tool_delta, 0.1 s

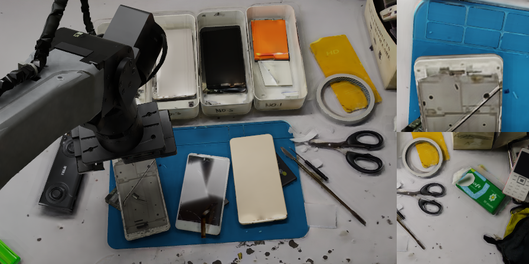R 286 382 272, 1 87 48, 100 0 -1, 93. L -119 630 305, -1 100 9, 98 -1 20, 83. Camera 704, -4 88 48, 100 4 0

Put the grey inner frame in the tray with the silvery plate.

R500500500 L488498500502502497499
